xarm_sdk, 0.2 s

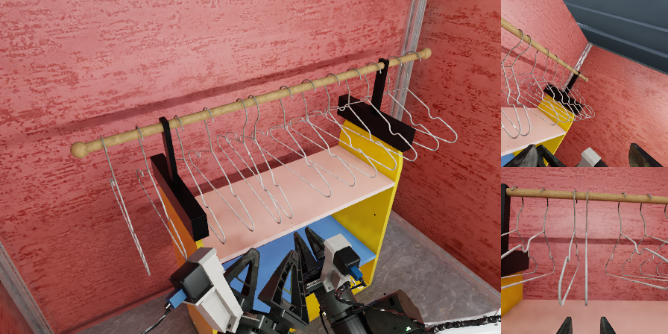R 368 64 478, 88 -2 47, -4 -100 3, 21. L 270 188 587, 56 -74 37, -79 -35 51, 70. Camera -2 351 952, 73 -37 -57, -47 -88 -3
right.set_servo_cartesian([367.6, 64.4, 478.4, 4.0, -61.7, 174.0])
right.set_gripper_position(194)
left.set_servo_cartesian([269.7, 188.0, 587.4, 53.8, -51.1, 66.9])
left.set_gripper_position(637)

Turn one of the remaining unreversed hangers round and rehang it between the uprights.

right.set_servo_cartesian([380.3, 64.1, 486.6, 3.9, -61.5, 174.0])
right.set_gripper_position(188)
left.set_servo_cartesian([269.7, 188.0, 587.3, 53.8, -51.1, 67.0])
left.set_gripper_position(642)
